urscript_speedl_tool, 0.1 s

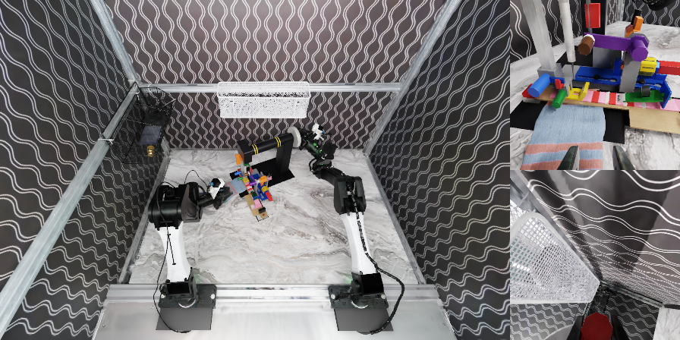R 196 676 791, -67 -37 64, -16 92 36, 19. L -128 848 553, 81 22 54, 55 1 -83, 28. Camera 900, 0 78 63, 100 0 0

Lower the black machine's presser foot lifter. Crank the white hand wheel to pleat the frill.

speedl(in_tool([0.000, -0.004, 0.000, 0.00, 0.00, 0.00]), a=5) # right
rq_move(239) # right
speedl(in_tool([0.000, 0.000, 0.000, 0.00, 0.00, 0.00]), a=5) # left
rq_move(180) # left
